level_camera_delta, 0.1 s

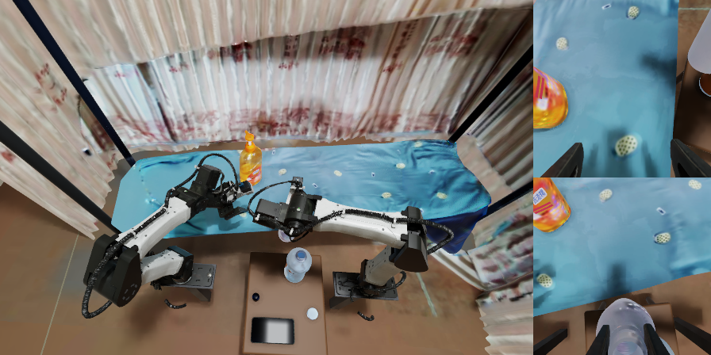R 94 736 362, 9 80 59, 99 0 -15, 27. L -73 806 434, 65 69 30, 30 13 -95, 69. Camera 1385, 2 83 55, 100 -2 0

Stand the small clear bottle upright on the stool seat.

R484487485505498497473 L505463526506494486501
